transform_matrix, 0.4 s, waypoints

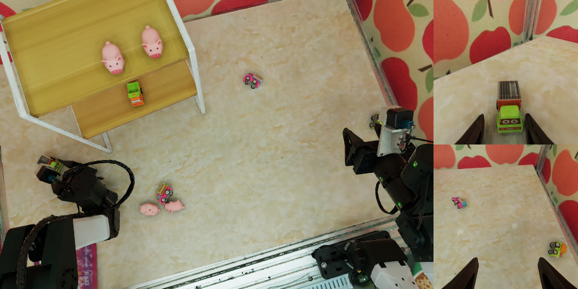R 280 -346 182, 81 -12 -58, -15 -99 0, 69. L 421 392 20, 67 70 -24, 72 -69 -2, 46. Camera 235 -2 769, 18 -5 -98, -27 -96 0
right matrix: 0.569 -0.151 0.808 0.280 -0.086 -0.989 -0.124 -0.346 0.818 0.000 -0.575 0.182; gripper: 0.069
left matrix: 0.180 0.721 0.669 0.421 0.163 -0.692 0.703 0.392 0.970 -0.018 -0.243 0.020; gripper: 0.046

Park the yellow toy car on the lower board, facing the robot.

right matrix: 0.569 -0.150 0.809 0.280 -0.085 -0.989 -0.124 -0.346 0.818 0.001 -0.575 0.182; gripper: 0.070
left matrix: 0.138 0.715 0.685 0.428 0.152 -0.699 0.699 0.397 0.979 0.008 -0.206 0.028
